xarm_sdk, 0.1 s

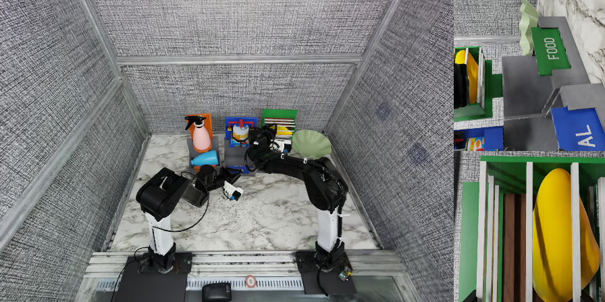R 501 -159 248, 82 -58 -3, -4 0 -100, 62. L 348 9 119, 49 -85 -18, -8 17 -98, 28. Camera -156 56 856, 66 1 -75, -1 -100 -2
right.set_servo_cartesian([501.2, -158.6, 248.0, -91.9, -1.4, -125.1])
right.set_gripper_position(568)
left.set_servo_cartesian([348.0, 9.2, 118.8, -100.6, 0.5, -150.5])
left.set_gripper_position(255)

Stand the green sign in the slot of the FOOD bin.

right.set_servo_cartesian([500.8, -159.3, 243.7, -91.7, -1.5, -125.0])
right.set_gripper_position(197)
left.set_servo_cartesian([348.1, 9.4, 118.7, -100.7, 0.5, -150.4])
left.set_gripper_position(258)
